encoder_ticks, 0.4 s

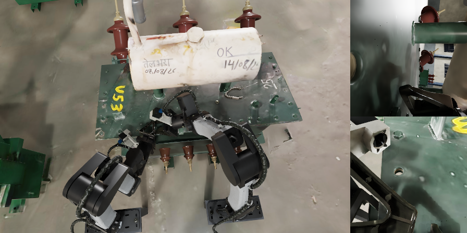R joints 21 114 60 -1 -53 -41, 346 43 13, 4 87 -49, 99 -11 -11, 45. L joints -31 109 14 82 -9 -92, 336 57 21, 90 -37 -22, 21 -8 98, 77. Camera 58 -22 803, 38 -2 -92, -10 -100 -1
2282,3340,2728,2038,1441,1577,45,1690,3288,2204,2983,1947,999,77

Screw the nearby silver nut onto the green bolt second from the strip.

2271,3363,2768,1958,1388,1473,35,1696,3278,2199,2983,1962,1003,76
